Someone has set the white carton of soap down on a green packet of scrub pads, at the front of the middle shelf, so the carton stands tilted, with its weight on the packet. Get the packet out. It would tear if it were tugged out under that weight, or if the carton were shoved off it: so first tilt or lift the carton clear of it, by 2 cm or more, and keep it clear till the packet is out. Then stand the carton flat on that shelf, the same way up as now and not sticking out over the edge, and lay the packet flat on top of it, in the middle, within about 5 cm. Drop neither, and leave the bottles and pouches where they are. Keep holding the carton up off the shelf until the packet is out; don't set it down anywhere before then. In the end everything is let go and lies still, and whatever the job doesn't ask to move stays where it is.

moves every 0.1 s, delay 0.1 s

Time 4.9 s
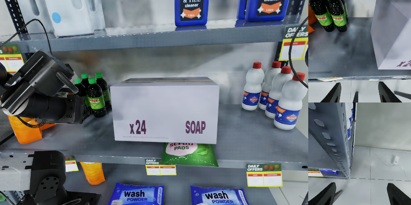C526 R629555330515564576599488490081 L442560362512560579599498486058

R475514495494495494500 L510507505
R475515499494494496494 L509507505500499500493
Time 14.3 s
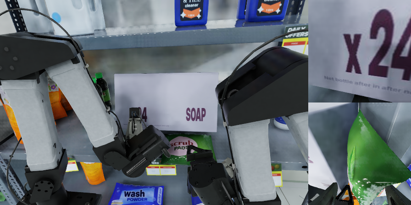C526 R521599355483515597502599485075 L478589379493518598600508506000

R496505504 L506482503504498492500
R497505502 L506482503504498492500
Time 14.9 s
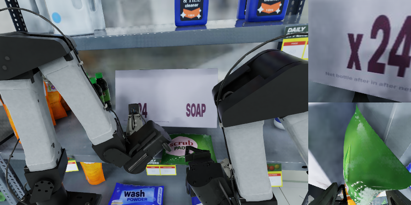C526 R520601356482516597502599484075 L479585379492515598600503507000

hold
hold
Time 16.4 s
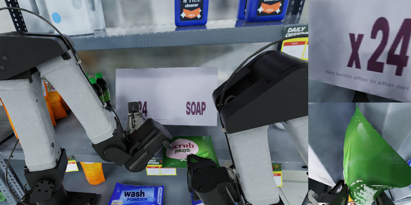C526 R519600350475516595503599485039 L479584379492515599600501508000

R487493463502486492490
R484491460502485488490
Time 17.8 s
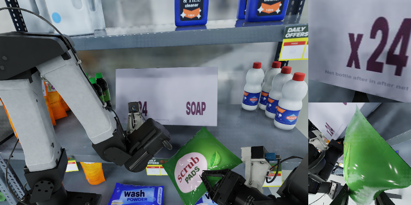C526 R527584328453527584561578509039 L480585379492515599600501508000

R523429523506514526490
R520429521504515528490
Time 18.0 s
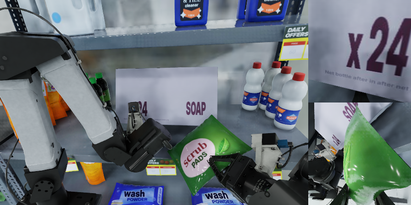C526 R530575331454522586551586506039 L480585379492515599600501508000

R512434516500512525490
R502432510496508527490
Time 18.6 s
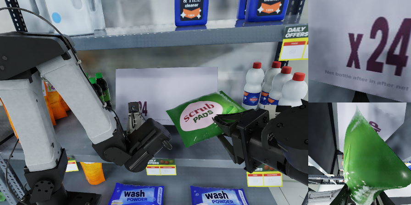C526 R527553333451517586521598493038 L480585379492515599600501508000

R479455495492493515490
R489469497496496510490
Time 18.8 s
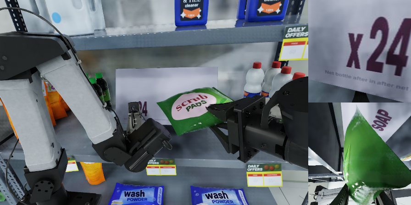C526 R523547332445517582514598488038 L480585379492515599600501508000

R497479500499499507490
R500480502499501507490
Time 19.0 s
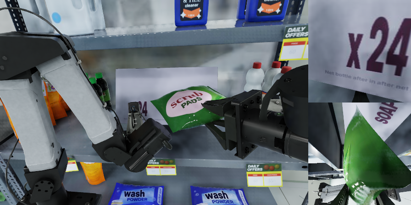C526 R522547332444518581514598488038 L480585379492515599600501508000

R502480503500502506490
R502480503500502506490
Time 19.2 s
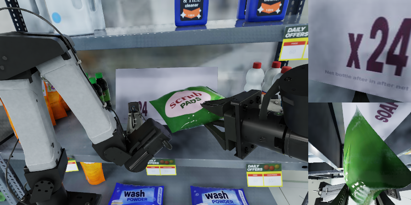C526 R521547332443518580513598487038 L480585379492515599600501508000

R502481502500502506490
R503485502500502505490
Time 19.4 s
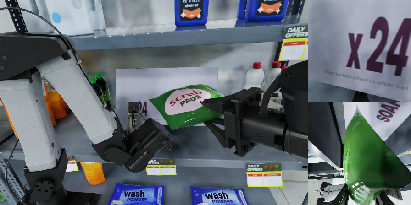C526 R521544332443517580511599487038 L480585379492515599600501508000

R503490502500502503490
R502494502
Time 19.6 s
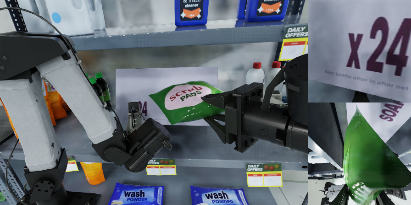C526 R521543332443516580509599487038 L480585379492515599600501508000

R501497501
hold
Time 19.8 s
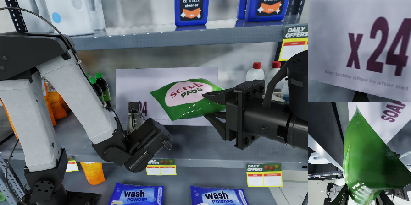C526 R522542332443515581508599487038 L480585379492515599600501508000

hold
hold
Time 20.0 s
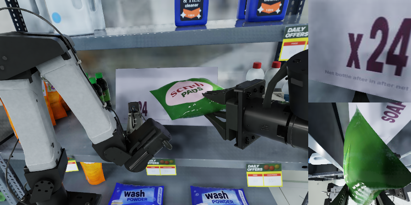C526 R522542332444515581508599487038 L480585379492515599600501508000

hold
L500505498
L500511497
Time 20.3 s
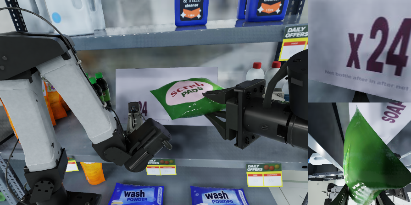C526 R522542332444515581508599487038 L480585379492515599600501508000

L499519496
L498526495
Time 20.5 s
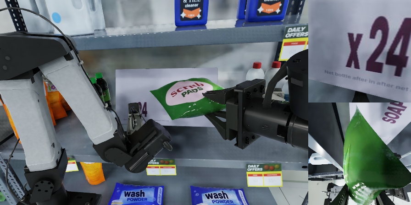C526 R522542332444515581508599487038 L480587379492516598600502508000

L498527495499499500500
L497526495
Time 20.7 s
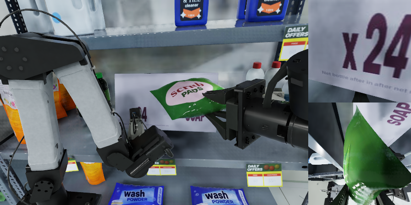C526 R522542332444515581508599487038 L479592378492517598600504507000

L498522496501499497500
L499518497502499496500
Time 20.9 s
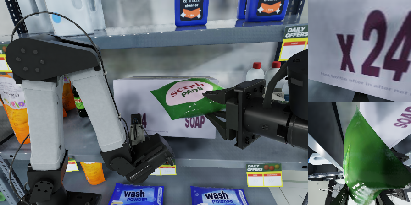C526 R522542332444515581508599487038 L479597378492519598600504507000

L498514496501499497500
L496511495499499499500
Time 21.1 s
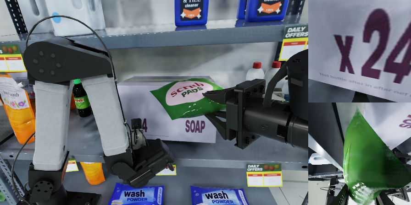C526 R522542332444515581508599487038 L480600378493520598600503507000

L496505492498499497500
L495506489495500497500
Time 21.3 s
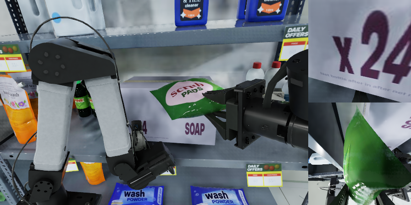C526 R522542332444515581508599487038 L479601377491521597600504508000

L495507486494501496500
L495506486494501495500
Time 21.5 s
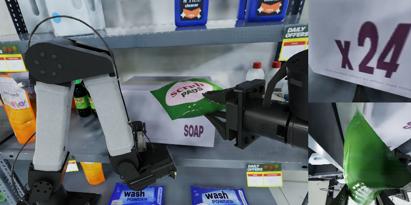C526 R522542332444515581508599487038 L479601375492524597600506507000

L496505486496501494500
L495505485497501495500
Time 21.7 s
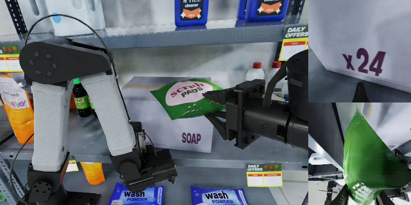C526 R522542332444515581508599487038 L480601373493525597600504506000

L493506485498500496500
L493506485498500496500
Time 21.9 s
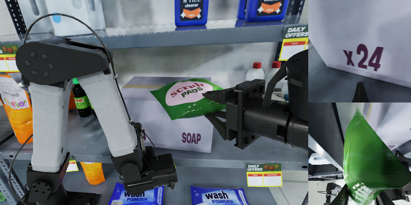C526 R522542332444515581508599487038 L480601372494525597600504506000

L492507485498500495514
L489508485498501497507
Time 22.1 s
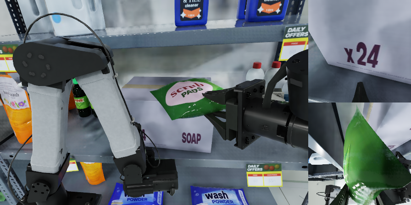C526 R522542332444515581508599487038 L480600369495526597600501505004

L487507483497504499522
L487505483497506500518
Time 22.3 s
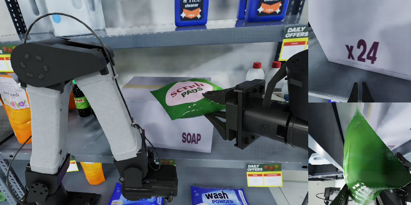C526 R522542332444515581508599487038 L480600367497526597600499503012

L485503485497506502511
L481502488497505504500
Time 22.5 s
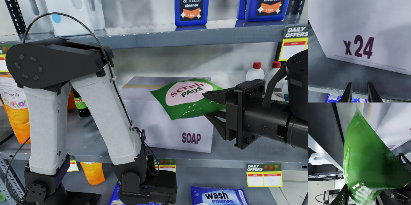C526 R522542332444515581508599487038 L481600364502527596600497499026

L481503492497503505500
L480504493497503505514
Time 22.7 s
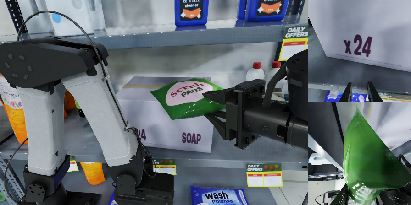C526 R522542332444515581508599487038 L481599362505527596600496496026

L480504493497504505514
L480503492498504506507
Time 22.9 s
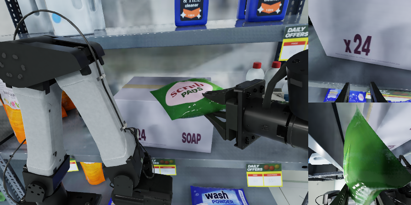C526 R522542332444515581508599487038 L481598361507528596600495495036

L480503492498504507500
L481505495498503506500
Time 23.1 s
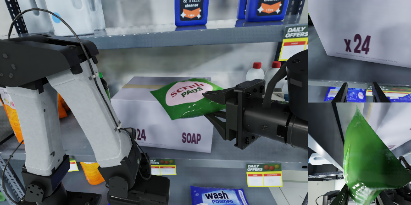C526 R522542332444515581508599487038 L480598359510528595600496491040

L482506498498501505500
L482507500499500506500
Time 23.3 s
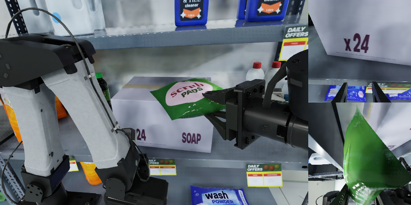C526 R522542332444515581508599487038 L480597359511529595599495490040

L483507501499500506500
L483507501499500506500
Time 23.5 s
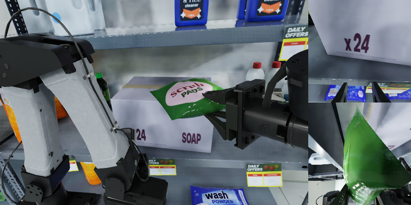C526 R522542332444515581508599487038 L480597359511529595599495490040

L482507501499500507500
L487505500499500505500
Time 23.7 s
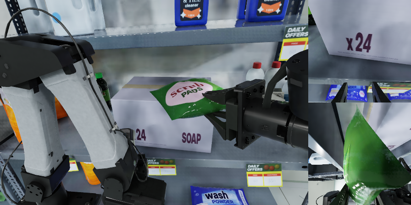C526 R522542332444515581508599487038 L478598359510530595600497490040

L492503500500500503500
L496502500
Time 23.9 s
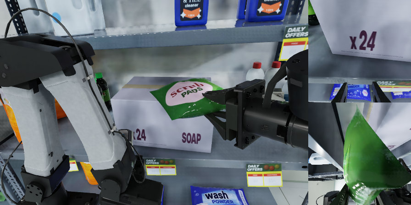C526 R522542332444515581508599487038 L477599359509530595600499490040

L497501500
L498501500
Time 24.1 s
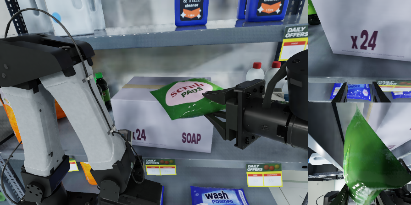C526 R522542332444515581508599487038 L476599359509530595600499490040

hold
hold
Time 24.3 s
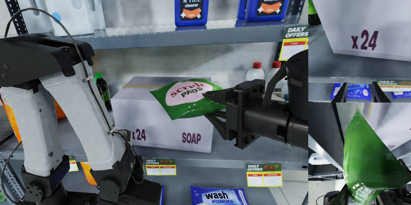C526 R522542332444515581508599487038 L476599359509530595600499491040

hold
R495500511499504500490
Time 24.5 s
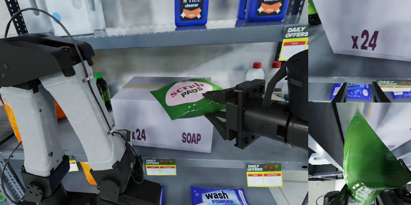C526 R522542332444515581508599487038 L476599359509530595600499491040

R490500521498508499490
R485499532497511498490
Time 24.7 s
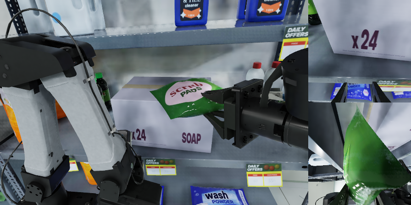C526 R521542336448517584509599486038 L476599359509530595600499491040

R483499535496511499490
R482498535495511500490
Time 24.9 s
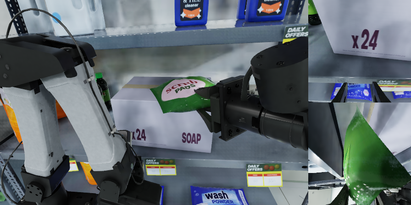C526 R518542342456519588510598484038 L476599359509530595600500491040

R483500536495510500490
R483500537496509501490
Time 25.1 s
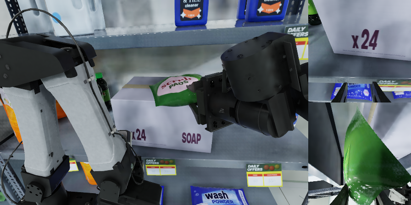C526 R515542348462522590510598481038 L476599359509530595600500491040

R485501537496509501490
R485501537496508501490
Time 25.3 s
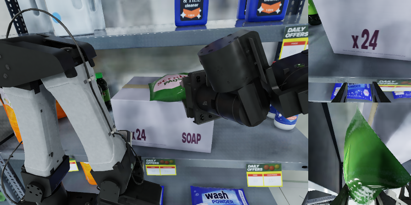C526 R513543355468524592510597478038 L476599359509530595600500491040

R485502539497508502490
R487502538497508502490
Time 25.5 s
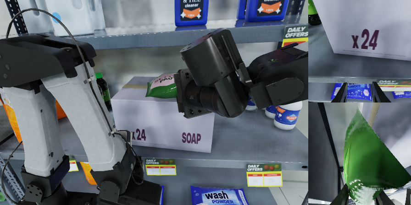C526 R510543361473526593508597475038 L476599359509530595600500491040

R488505538497508501490
R489505539497508502490
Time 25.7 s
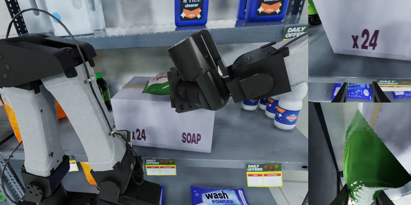C526 R509544366476527593508596474038 L476599359509530595600500491040

R490506539498507502490
R491507536499505502490
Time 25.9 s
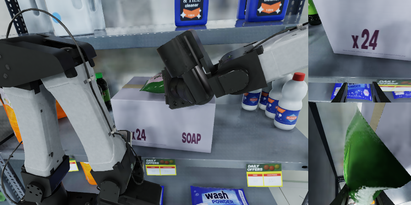C526 R507546373481529594507596472038 L476599359509530595600500491040

R493508534499503502490
R495509527
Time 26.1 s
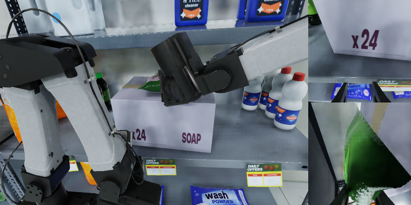C526 R505548381484530594504595470038 L476599359509530595600500491040

R496510521
R496508513
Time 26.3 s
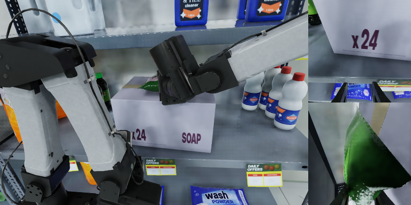C526 R505549384485530594504595470038 L476599359509530595600500491040

R497507508
R499506505
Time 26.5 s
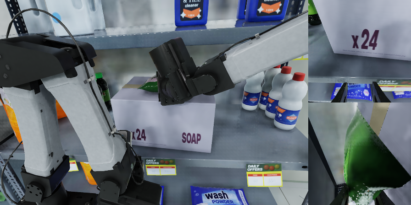C526 R504550386484530594503595470038 L476599359509530595600500491040

R500507503
R500506502500499498516
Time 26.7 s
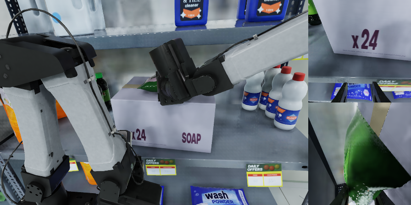C526 R504550386484530594502596470038 L476599359509530595600500491040

R501506501500499498516
R501506501500499498514
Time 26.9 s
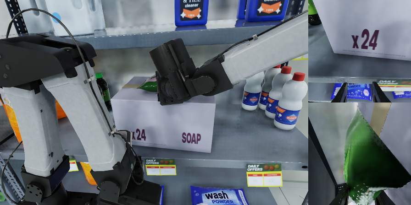C526 R504550386484529594502596471052 L476599359509530595600500491040

R502508501499499497500
R502509501499499497500
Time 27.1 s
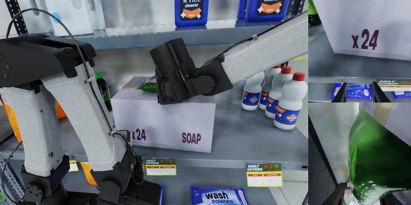C526 R504550386484529594502596471053 L476599359509530595600500491040

R502509500
R503508490
